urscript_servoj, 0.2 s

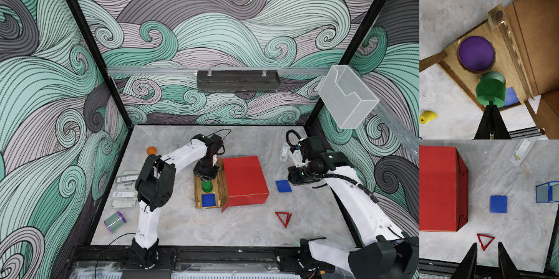R joints 8 71 67 -67 0 -1, 260 -269 201, 34 4 -94, 13 -99 0, 27. L joints -35 117 94 -70 1 -13, 310 86 88, -5 1 -100, -36 -93 1, 5. Camera -122 68 884, 65 1 -76, 1 -100 0
servoj([0.1327, 1.2385, 1.1765, -1.1714, 0.0061, -0.0105]) # right
rq_move(182) # right
servoj([-0.6087, 2.0396, 1.6464, -1.2208, 0.0123, -0.2350]) # left
rq_move(241) # left

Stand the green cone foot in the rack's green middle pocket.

rq_move(179) # right
servoj([-0.6289, 2.1162, 1.6806, -1.2510, -0.0069, -0.2131]) # left
rq_move(255) # left
